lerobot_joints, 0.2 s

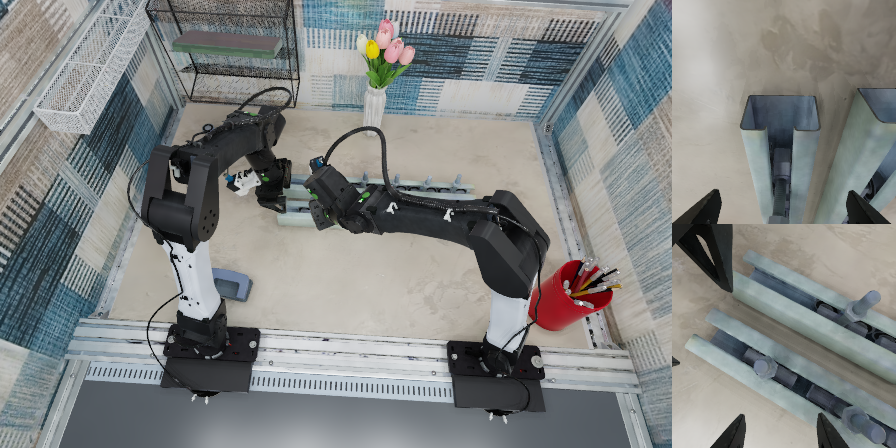R joints 58 109 78 -20 20 22, 309 84 115, 59 32 -74, 48 -88 1, 41. L joints -13 108 82 -60 14 -103, 344 185 85, -1 -24 -97, 100 0 -1, 73. Camera -191 41 877, 51 1 -86, 6 -100 2
{"right_j1.pos": 58.2, "right_j2.pos": 109.2, "right_j3.pos": 77.6, "right_j4.pos": -19.6, "right_j5.pos": 20.4, "right_j6.pos": 22.1, "right_grip.pos": 45, "left_j1.pos": -12.8, "left_j2.pos": 107.6, "left_j3.pos": 81.5, "left_j4.pos": -60.3, "left_j5.pos": 13.5, "left_j6.pos": -102.8, "left_grip.pos": 80}

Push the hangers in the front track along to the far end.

{"right_j1.pos": 58.5, "right_j2.pos": 108.7, "right_j3.pos": 78.4, "right_j4.pos": -18.6, "right_j5.pos": 20.4, "right_j6.pos": 21.5, "right_grip.pos": 44, "left_j1.pos": -12.9, "left_j2.pos": 107.4, "left_j3.pos": 81.6, "left_j4.pos": -60.2, "left_j5.pos": 13.3, "left_j6.pos": -102.8, "left_grip.pos": 81}
